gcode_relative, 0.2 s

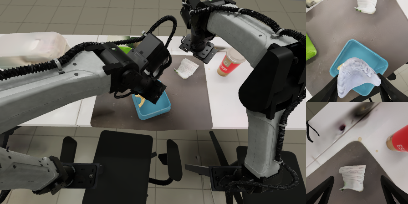R 491 -185 90, 29 -27 -92, -64 -76 2, 93. L 294 18 124, 32 -23 -92, -58 -82 1, 70. Camera 59 8 546, 40 0 -92, 2 -100 1

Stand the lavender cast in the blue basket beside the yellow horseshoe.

T1 G91 G1 X0.0 Y0.0 Z0.0 A0.0 B0.0 C0.0 S94.0
T2 G91 G1 X1.7 Y-0.9 Z-4.6 A0.0 B-0.1 C0.0 S64.8
